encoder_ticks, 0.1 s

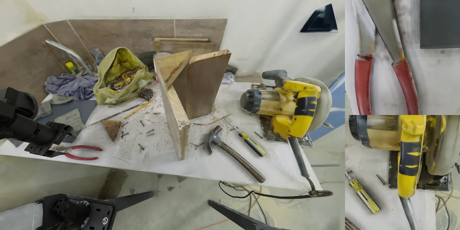R joints -13 78 98 -83 -7 -12, 279 -356 314, 46 1 -89, 0 -100 -1, 93. L joints 33 83 49 -52 -3 -53, 197 448 61, 3 7 -100, 100 -7 3, 65. Camera 112 12 457, 53 11 -84, 11 -99 -6
1897,2933,3163,1098,1972,1916,93,2425,2993,2602,1459,2019,1449,65

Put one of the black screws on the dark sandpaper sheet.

1897,2933,3163,1098,1972,1916,93,2194,2931,2582,1385,2022,1299,65
